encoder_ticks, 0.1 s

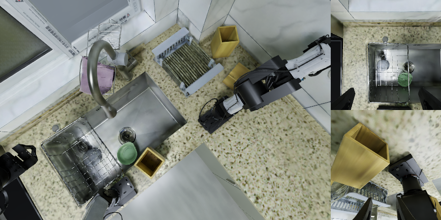R joints -100 81 68 -93 -8 28, -6 -476 166, 19 24 -95, -77 64 1, 37. L joints 13 76 97 -85 6 12, 270 357 317, 45 1 -89, 0 -100 -1, 95. Camera 39 -16 822, 16 -12 -98, -61 -79 0
910,2967,2822,988,1957,2368,37,2200,2918,3157,1086,2112,2181,95

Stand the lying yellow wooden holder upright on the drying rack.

815,3025,2822,990,1910,2367,36,2200,2918,3157,1086,2112,2181,95
